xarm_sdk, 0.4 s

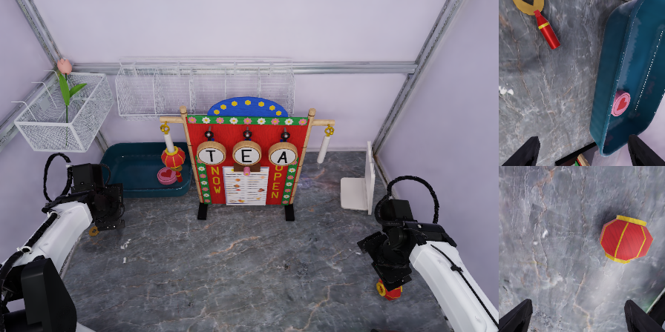R 200 -344 115, 14 -11 -98, -93 -34 -10, 79. L 393 388 133, 54 10 -84, 83 10 54, 80. Camera -57 18 817, 66 -4 -75, -3 -100 2
right.set_servo_cartesian([199.7, -344.4, 115.0, -174.3, -8.8, -70.6])
right.set_gripper_position(749)
left.set_servo_cartesian([392.7, 388.2, 133.2, 147.1, -1.6, 98.0])
left.set_gripper_position(757)

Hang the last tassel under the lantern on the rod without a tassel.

right.set_servo_cartesian([173.6, -407.5, 94.0, -178.9, 0.2, -82.8])
right.set_gripper_position(773)
left.set_servo_cartesian([377.8, 425.7, 105.3, 164.9, -14.9, 122.0])
left.set_gripper_position(758)
